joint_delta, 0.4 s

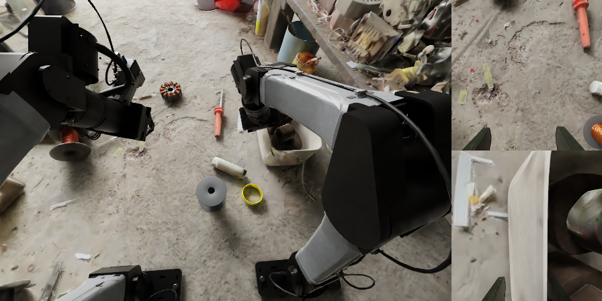R joints 14 107 80 -49 23 9, 402 -155 94, 31 -33 -89, -1 -94 34, 37. L joints 0 79 73 -57 7 13, 330 168 204, 47 -12 -88, -26 -97 0, 56. Camera 58 -2 550, 49 -6 -87, -7 -100 3

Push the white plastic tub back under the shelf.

R500501499500499499495 L500500500500500500501
